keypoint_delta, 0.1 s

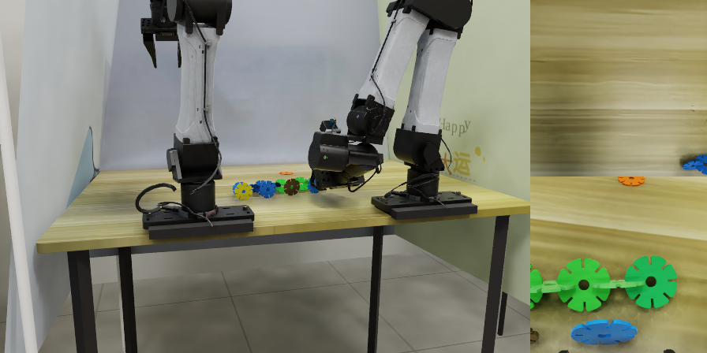R 134 227 1020, -31 44 84, 93 -3 36, 50. L -222 -40 1067, -8 90 43, 98 -2 22, 50. Camera 262, 0 21 98, 100 0 0

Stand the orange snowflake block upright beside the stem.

R488458503519535491530528486 L500500500505500501496500499
